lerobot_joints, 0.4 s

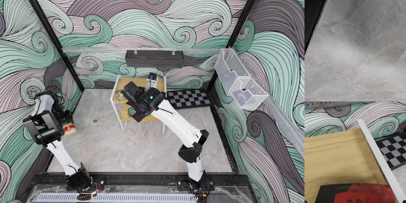R joints 54 111 136 -86 61 56, 341 -75 387, 85 -30 -42, -33 -94 1, 83. L joints 31 122 107 -83 0 2, 323 500 98, -12 -7 -99, 50 -86 0, 59. Camera -133 -61 873, 65 0 -76, 0 -100 0
{"right_j1.pos": 53.9, "right_j2.pos": 110.7, "right_j3.pos": 136.3, "right_j4.pos": -85.6, "right_j5.pos": 60.5, "right_j6.pos": 55.8, "right_grip.pos": 92, "left_j1.pos": 31.0, "left_j2.pos": 121.9, "left_j3.pos": 107.4, "left_j4.pos": -83.3, "left_j5.pos": 0.5, "left_j6.pos": 1.8, "left_grip.pos": 66}

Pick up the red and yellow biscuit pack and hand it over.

{"right_j1.pos": 50.4, "right_j2.pos": 97.9, "right_j3.pos": 121.1, "right_j4.pos": -69.2, "right_j5.pos": 53.9, "right_j6.pos": 39.6, "right_grip.pos": 90, "left_j1.pos": 27.3, "left_j2.pos": 112.0, "left_j3.pos": 93.0, "left_j4.pos": -79.4, "left_j5.pos": 1.4, "left_j6.pos": -4.9, "left_grip.pos": 62}
